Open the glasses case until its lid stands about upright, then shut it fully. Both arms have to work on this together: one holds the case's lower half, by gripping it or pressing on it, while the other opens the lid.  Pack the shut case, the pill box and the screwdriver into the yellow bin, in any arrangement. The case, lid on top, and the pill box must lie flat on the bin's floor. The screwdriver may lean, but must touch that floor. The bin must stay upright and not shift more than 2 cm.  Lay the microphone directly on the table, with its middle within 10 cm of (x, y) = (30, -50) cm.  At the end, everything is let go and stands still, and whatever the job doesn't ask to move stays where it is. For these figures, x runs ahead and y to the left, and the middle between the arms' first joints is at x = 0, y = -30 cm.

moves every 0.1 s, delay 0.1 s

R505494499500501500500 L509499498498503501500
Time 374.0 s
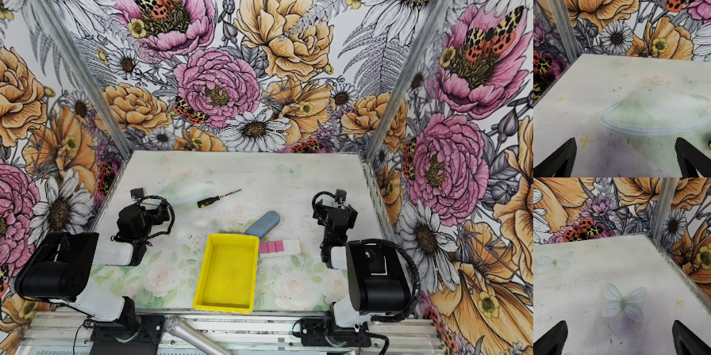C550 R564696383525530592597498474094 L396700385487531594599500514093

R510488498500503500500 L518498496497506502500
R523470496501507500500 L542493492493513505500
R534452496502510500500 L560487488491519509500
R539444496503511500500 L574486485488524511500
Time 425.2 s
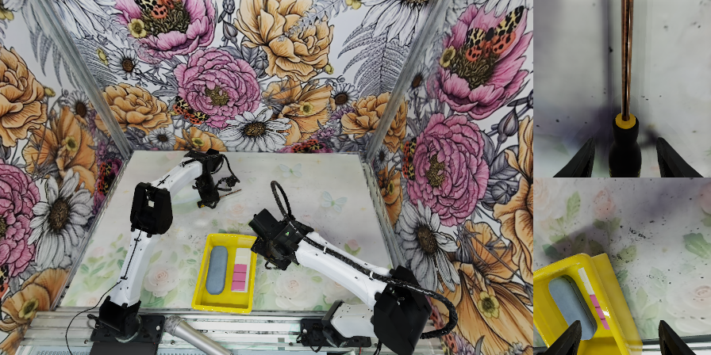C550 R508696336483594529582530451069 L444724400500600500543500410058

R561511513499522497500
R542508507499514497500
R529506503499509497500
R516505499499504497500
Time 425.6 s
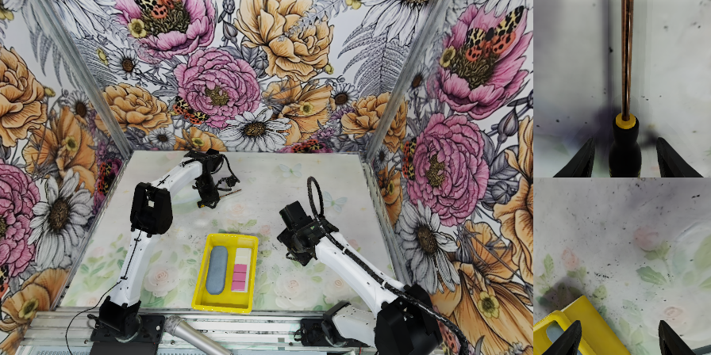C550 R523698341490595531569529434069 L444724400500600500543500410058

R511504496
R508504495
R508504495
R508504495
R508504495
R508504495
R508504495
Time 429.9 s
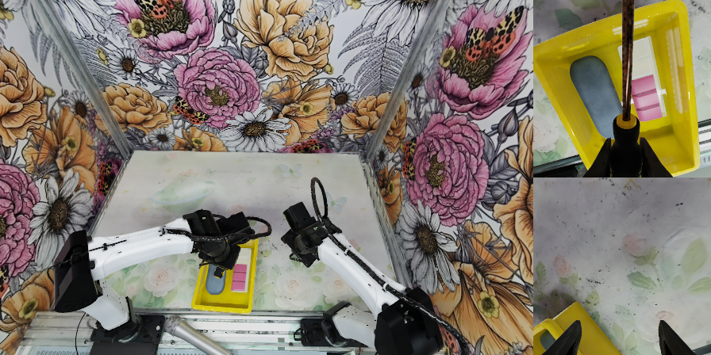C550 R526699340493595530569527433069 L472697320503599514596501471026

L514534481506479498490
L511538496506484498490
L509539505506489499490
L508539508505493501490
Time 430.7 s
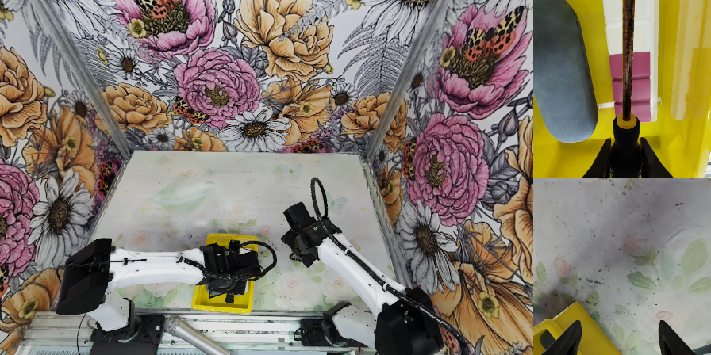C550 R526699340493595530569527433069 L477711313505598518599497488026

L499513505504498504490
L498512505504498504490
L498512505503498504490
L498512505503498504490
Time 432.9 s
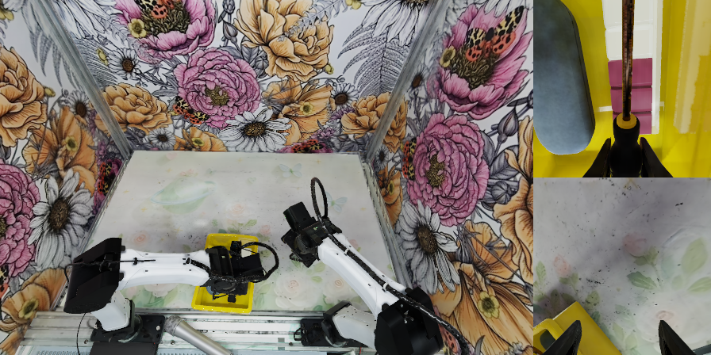C550 R526699340493595530569527433069 L477714315502598521599500490026

L498501500
L498501500
L498501500
L498501500
L498501500
L498501500
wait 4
L500502499
L500504498
L501509497
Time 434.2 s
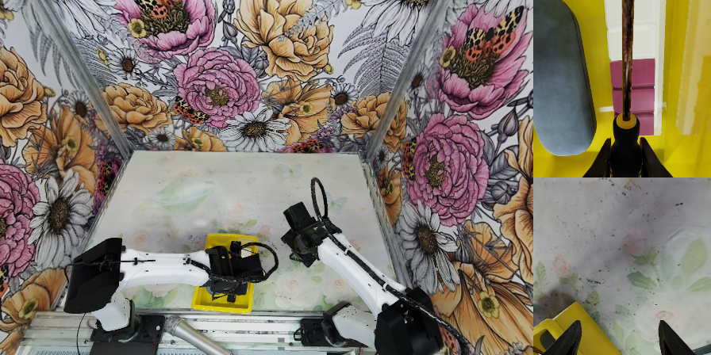C550 R526699340493595530569527433069 L476715314502598521600500490026

L502513495
L502513496
L503511497
L503505499500500500516
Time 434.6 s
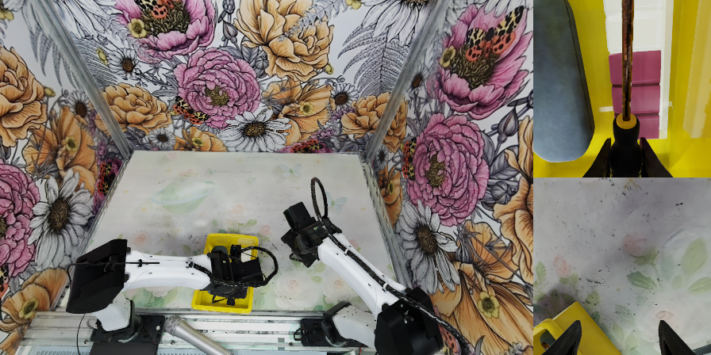C550 R526699340493595530569527433069 L476719313501598521599501490026

L503502500500500499516
L502501500500500500513
hold
hold
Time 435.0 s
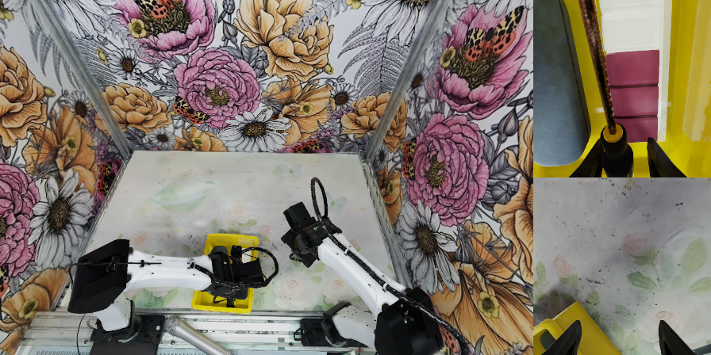C550 R526699340493595530569527433069 L477719313502598521599500490041

hold
hold
hold
L500494501
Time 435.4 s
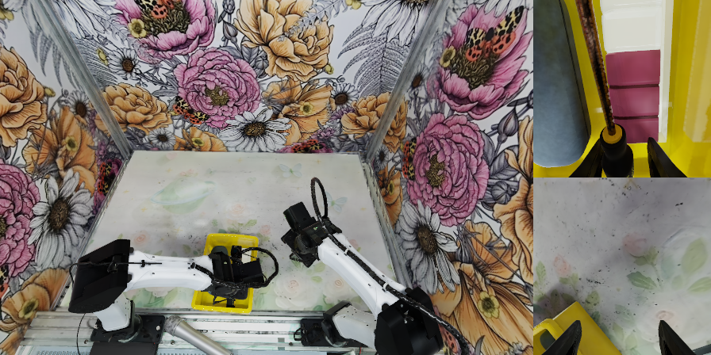C550 R526699340493595530569527433069 L477719313501598521599501490041

L500487502
L498472504
L497457506
L491446510500499498500
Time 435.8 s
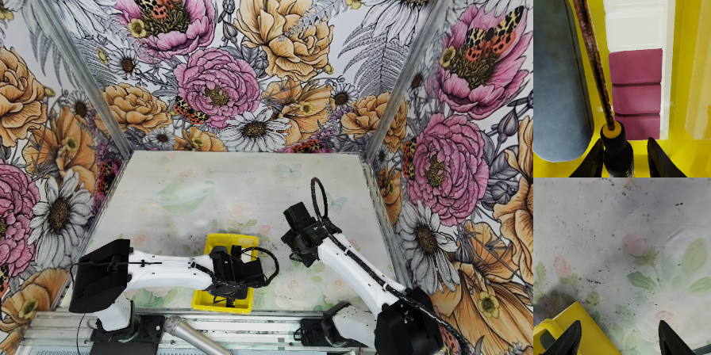C550 R526699340493595530569527433069 L477716313500598520599503490041

L484440514499497498500
R494499494501496500500 L466447523497490499500
R489498488502493500500 L453455527494484500500
R474494472504484498500 L440467531491479500500
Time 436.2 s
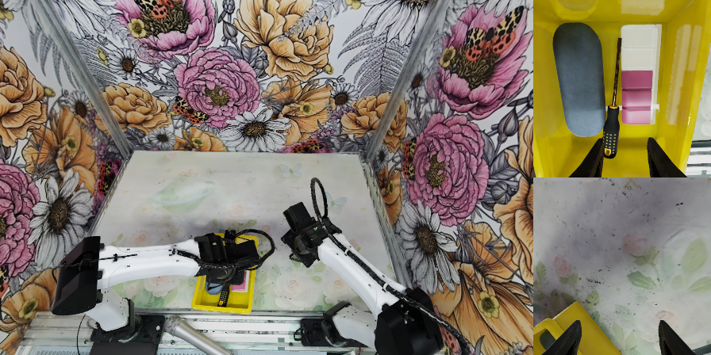C550 R525699339492595531571527435069 L471700322501598521600499501041

R463491459506478497500 L437473532490477499500
R455490448507473496500 L440480532490477497500
R455490445507473495500 L444486530490478497500
R456491446508474494500 L459489520491484496500
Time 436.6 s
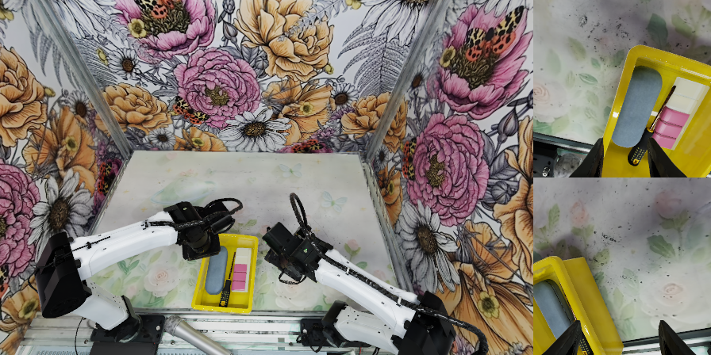C550 R508695323482593533589530464069 L450696336494599512595502532041

R456489448509475494500 L474490513494490496500
R452484451510476496500 L490491503496497495500
R449482452511475497500 L499492498497501496500
R448483452511475497500 L502493497498502496500
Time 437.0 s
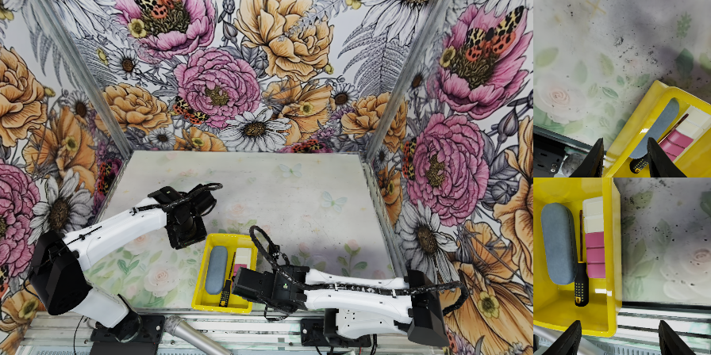C550 R490692300475591533597525504069 L443695340494600507591502541041

R448484452511473497500 L502493498498501496500
R448493456512469496500 L502493498499501496500
R448501459513464496500 L502493498499501497500
R447518466515456495500 L502493498499501497500
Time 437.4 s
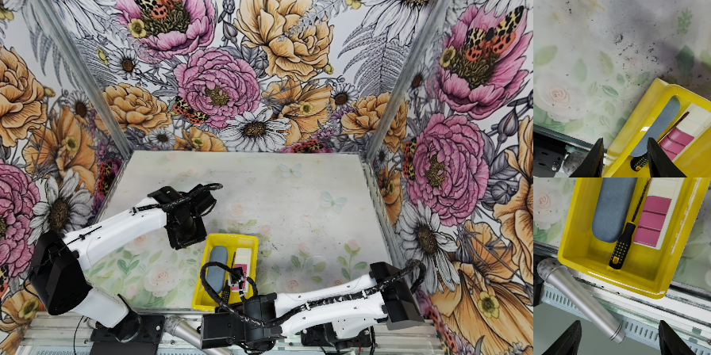C550 R476692286470590532592519533069 L443695340494600507591502541041

R444529470516449496500 L502493499499501497500
R445534476516448497500 L502493499499501497500
R449537478514449498500 L502493499499501497500
R460530481510458498500 L502493499499501497500
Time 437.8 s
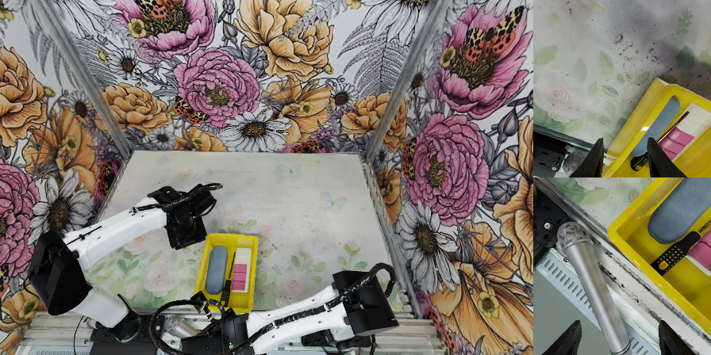C550 R463703280463588529568505573069 L443695340494600507591502541041

R468521483507467500500 L502493498499501497500
R477509487503479502500 L502494499499501497500
R485505490501487502500 L502494499499501497500
R491504493500492501500 L502494499499501497500
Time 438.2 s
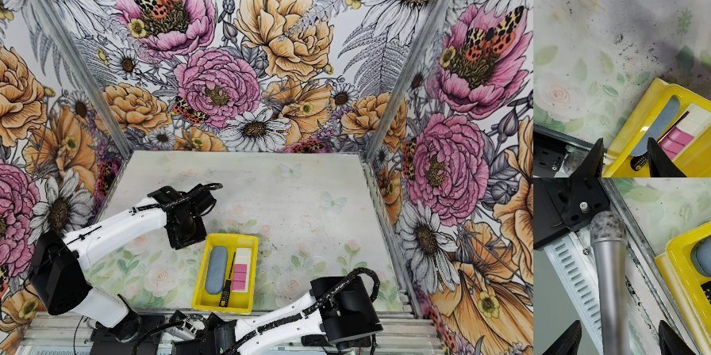C550 R457707277457587525549500587069 L443695340494600507591502541041

R494505494499495500500 L502494499499501497500
R496506495499496500500 L502494498499501497500
R496506495499497500500 L502494499500501497500
R496506495499497500500 L501496499
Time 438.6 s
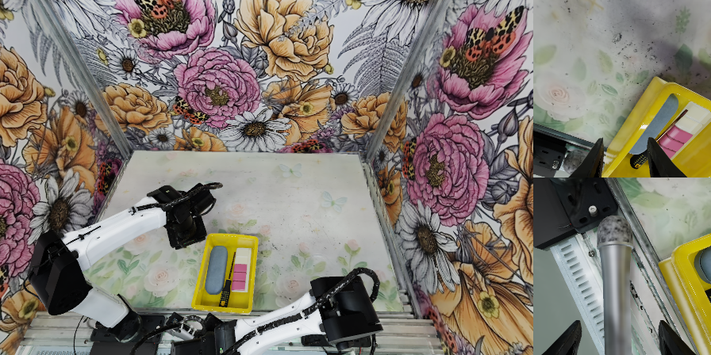C550 R456707277456586524547499588069 L444694340495600506591502541041

R496505496 L501496499
R496505496 L500496499
R497506496 L500496499
R497506495 L500496499
R497506496 L500496499
R497505496 L500496499
R496505496 L500496499
R496505496 L500497500
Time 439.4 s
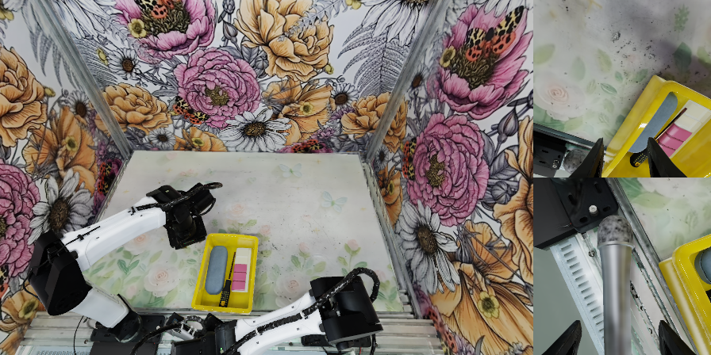C550 R456707277456586524546499589069 L444693339497600507592500540041

R496505496
R496505496
R496505495
R497504496
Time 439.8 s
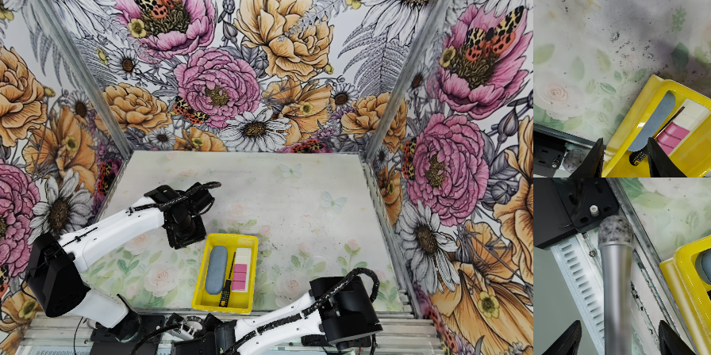C550 R456708276456586524546499589069 L444693339497600507592500540041

R498503497
R498501498
R499502498
R499502498
R499506498
R499510499
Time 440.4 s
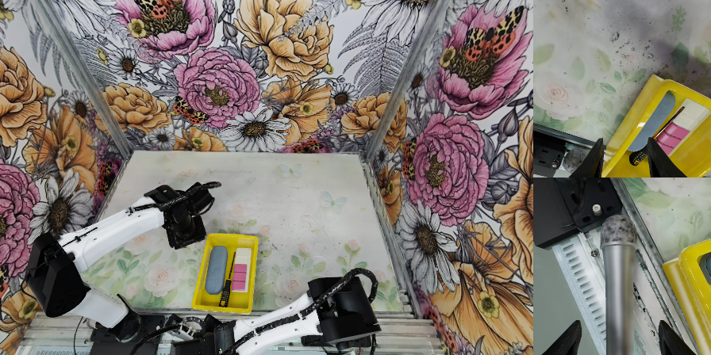C550 R455708276455586523545500589069 L444693339497600507592500540041

R499520500
R498528500499500499500
R497530500
R495528499
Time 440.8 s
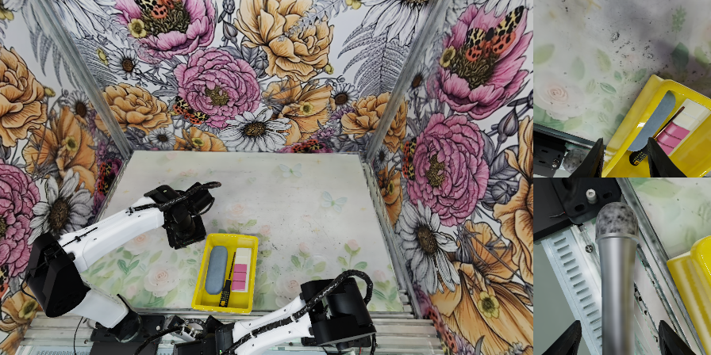C550 R456716276458587523545498589069 L444693339497600507592500540041

R494518499
R493511499498501503500
R493505500499501503500
R495503500
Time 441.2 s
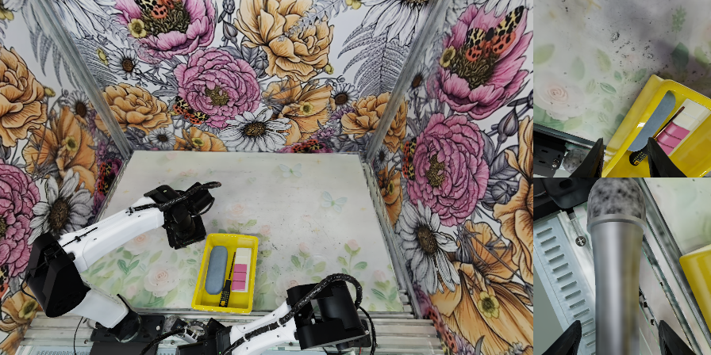C550 R456721276457587523545499589069 L444693339497600507592500540041

R497502500
R499502501
R499502501
R499502501
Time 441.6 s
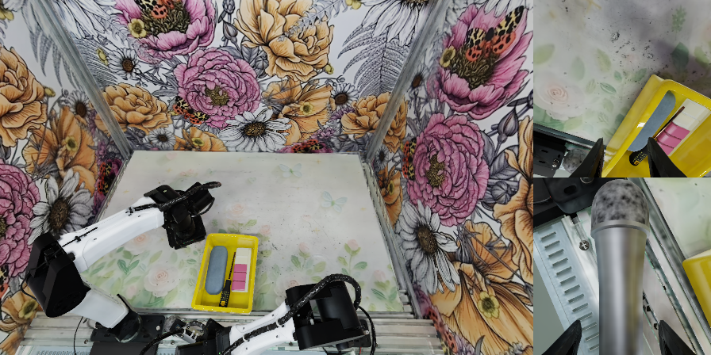C550 R455721276456587523545500589069 L444693339497600507592500540041

R500503501
R499502501
R500502501
R500503501
R500503501
R500503501
R500503501
R498503502
R496503503
R494502503499500500500
R491499502
R491497500499499501460
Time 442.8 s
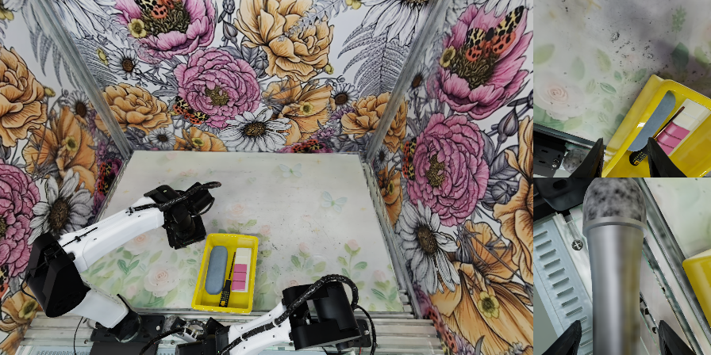C550 R455723277457587523546499589069 L444693339497600507592500540041

R491495498499498502460
R491494498499498502465
R493495498499499502479
R493495498499499502479
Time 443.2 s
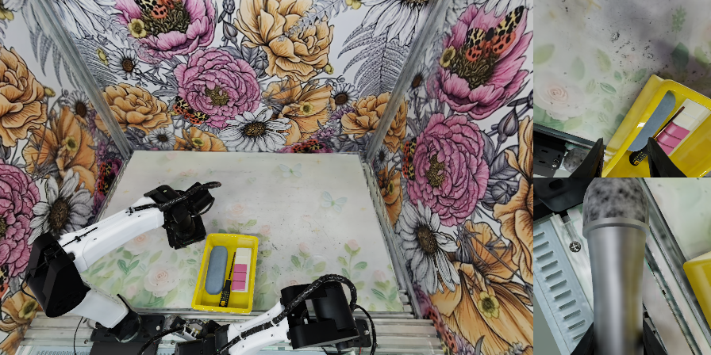C550 R455723277457587523545499589037 L444693339497600507592500540041

R493495498499499502479
R493490498
R493485498
R493471498
R493457498
R497437499
R499419500499500505490
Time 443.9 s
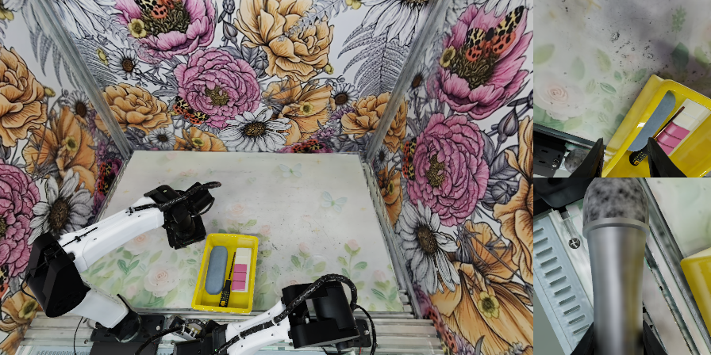C550 R456719277461589522545497589037 L444693339497600507592500540041

R507409506500500507490
R515410512500500506490
R530433531501501503490
R539453546
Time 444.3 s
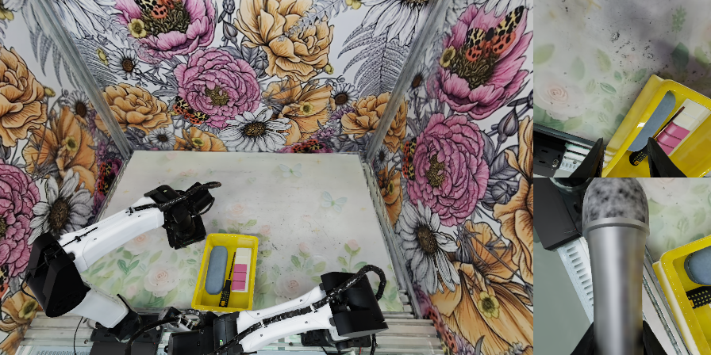C550 R459696280456587522546501589037 L444693339497600507592500540041

R546471559501501501490
R550482562
R548486561502498502490
R542484558502496504490
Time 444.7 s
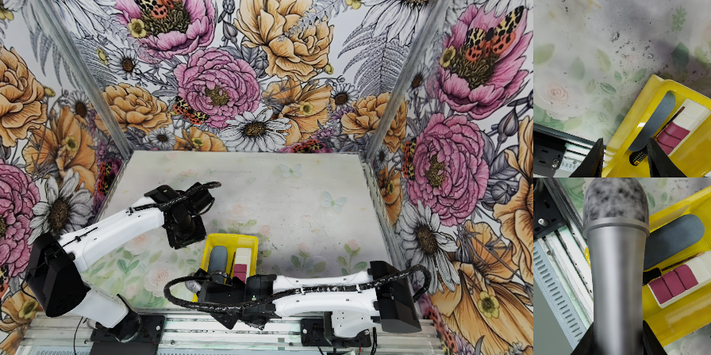C550 R476692303461589525553499585037 L444693339497600507592500540041

R538483557502494505490
R536482556502493505490
R536483556503491505490
R535484554503490505490
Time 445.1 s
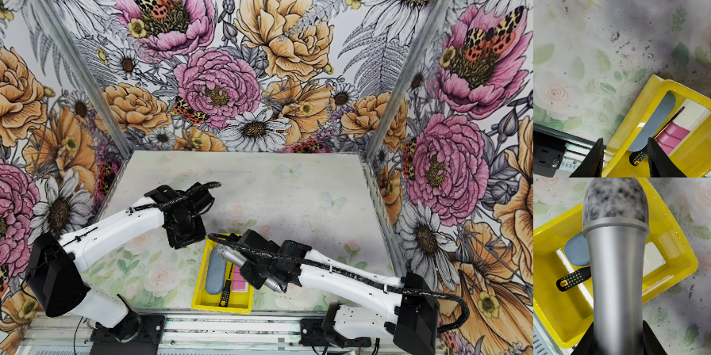C550 R493690325463589528559499581037 L444693339497600507592500540041

R534484554503489506490
R531483554504489506490
R525490551505488507490
R520495549506488507490
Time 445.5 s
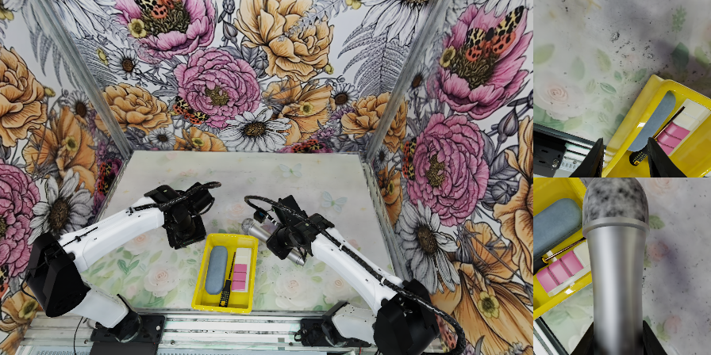C550 R510692344465590526561501579037 L444693339497600507592500540041

R515513539507488508490
R510526534508489508490
R506539527509490508490
R505548521507491507490
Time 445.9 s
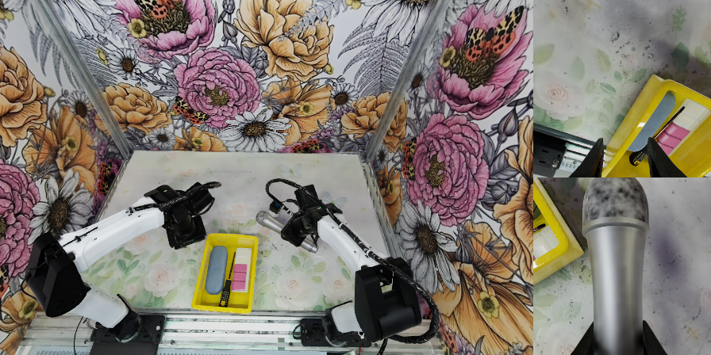C550 R520705353463590524558502581037 L444693339497600507592500540041

R499539518508492507490
R494526519510493508490
R488510519511494509490
R486504518510495509490
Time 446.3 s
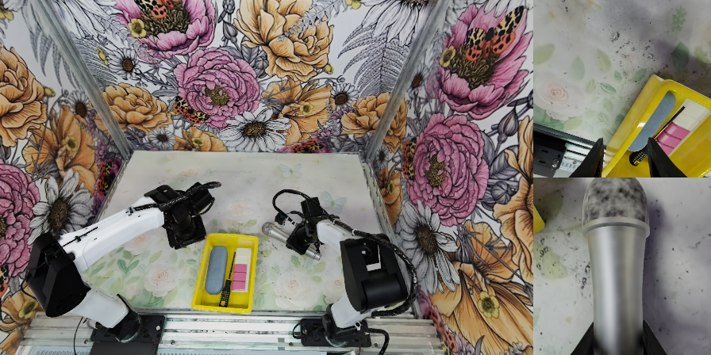C550 R524721354462590522556503583037 L444693339497600507592500540041

R487499514508496508490
R489498509506496506490
R492497505504497505490
R493496503502497504490
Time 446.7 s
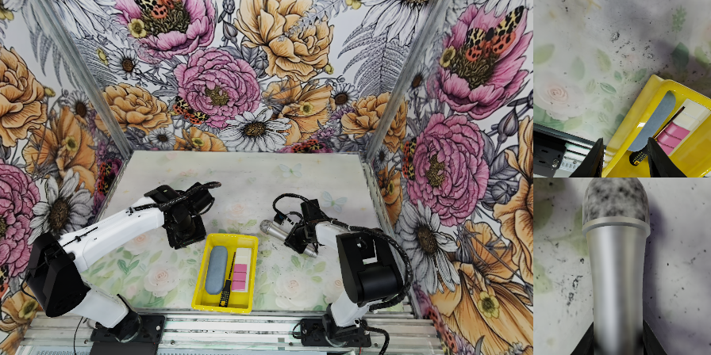C550 R522723357459587527554499584037 L444693339497600507592500540041

R493495501501497504490
R493495501501498504490
R493495501501498504490
R493495501501498504490
R494495501501498504490
R494495501501498504490
R494495501501498504490
R494495501501498504490
R493495501501498504490
R494495501501498504490
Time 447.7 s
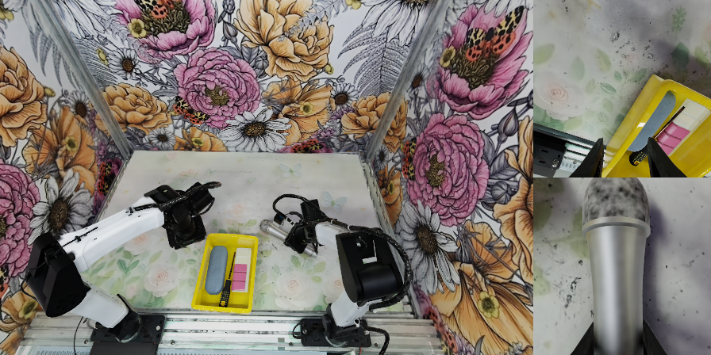C550 R522723357459587527554499584037 L444693339497600507592500540041

R494496501501498504490
R495496501501498503490
R495496501501498503490
R495495502501498503490
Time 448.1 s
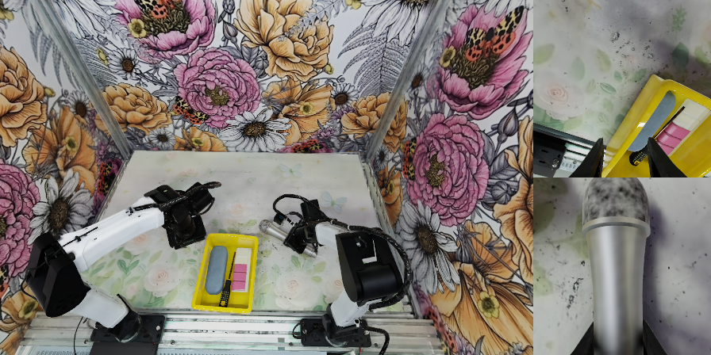C550 R522723357458587527553500585037 L444693339497600507592500540041

R495495502501499503490
R495495502501499503524
R496495502501499503524
R496495502501499503519
R497497500
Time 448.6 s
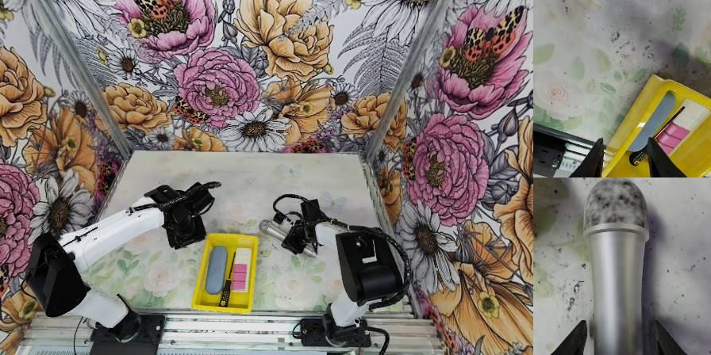C550 R521722358457586528553500585059 L444693339497600507592500540041

R498497499
R499498499
R499494499
R499489499
R499477498
R499464499
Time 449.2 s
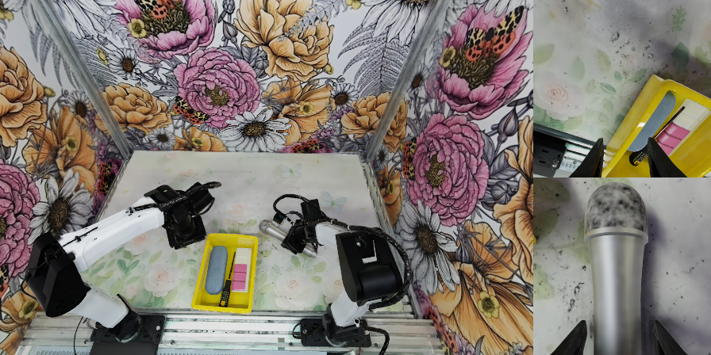C550 R521722357456586527553501585059 L444693339497600507592500540041

R498452501
R499448500
R500455494498499500511
R501462490496499499511
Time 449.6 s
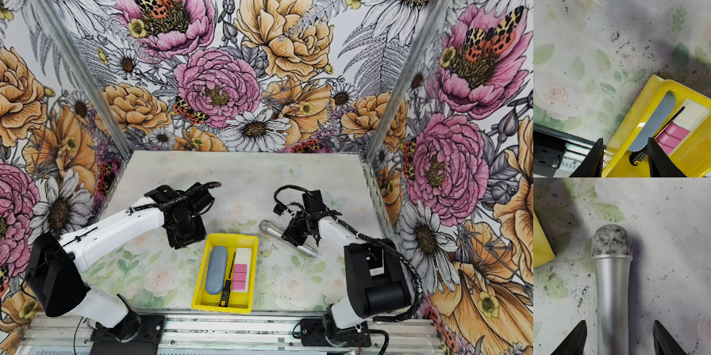C550 R520707361455584531553497585064 L444693339497600507592500540041

R501472489495499499506
R501478490496500500500
R501485491497500500500
R501489492
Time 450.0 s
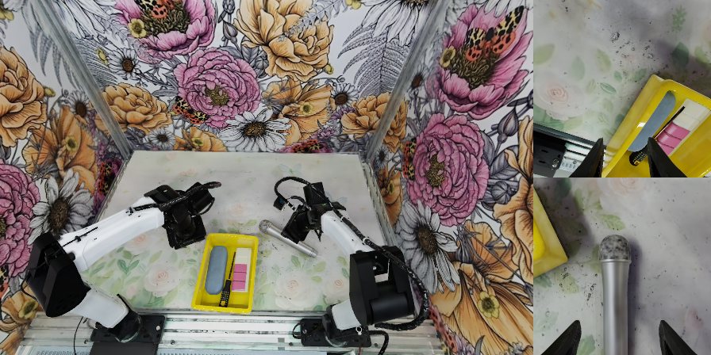C550 R520702359456585528553500585069 L444693339497600507592500540041

R500489495
R500488497
R499488498
R499488499
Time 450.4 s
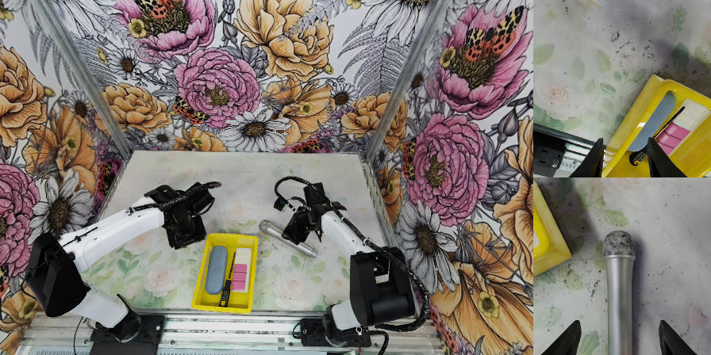C550 R521702358456586526553501585069 L444693339497600507592500540041

R499488499
R499488499
R499488499
R499488499
R499488499
R499489499
R499493499
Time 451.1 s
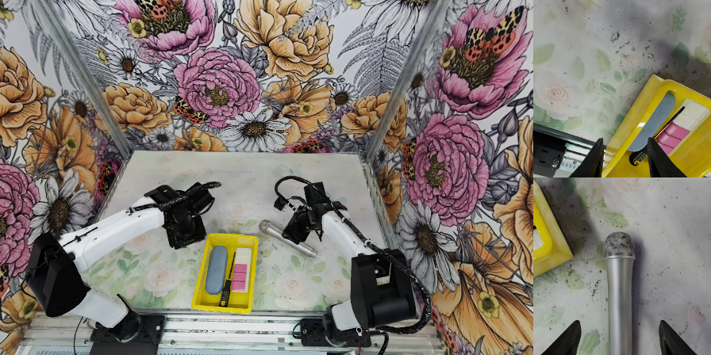C550 R521700358456585528553500585069 L444693339497600507592500540041

R500498499
hold
hold
hold
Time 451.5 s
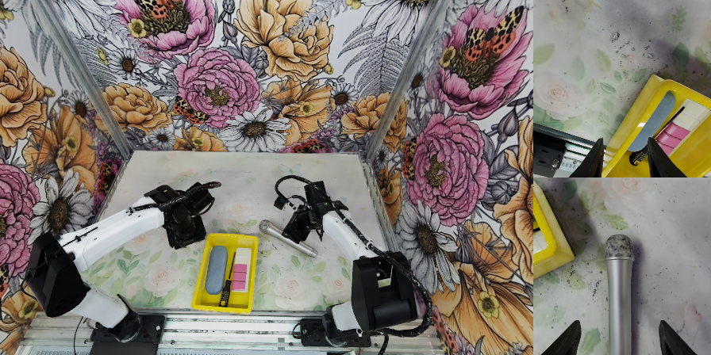C550 R521699358456585528553500585069 L444693339497600507592500540041

hold
hold
hold
hold
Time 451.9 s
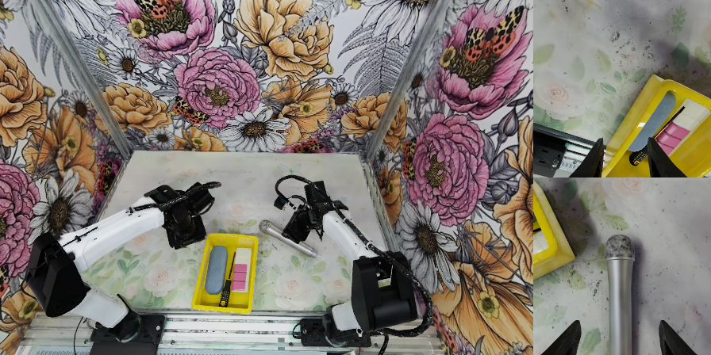C550 R520699358455585527553500585069 L444693339497600507592500540041

hold
hold
hold
hold
